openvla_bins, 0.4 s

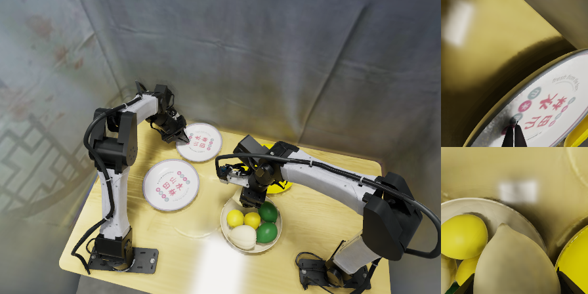R 85 147 815, -21 50 84, 28 -79 55, 65. L -130 -27 1011, 51 48 72, 83 -50 -26, 0. Camera 855, 1 -54 -84

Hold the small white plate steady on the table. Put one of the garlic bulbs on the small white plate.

128 127 126 127 128 128 162 128 128 128 128 128 128 0
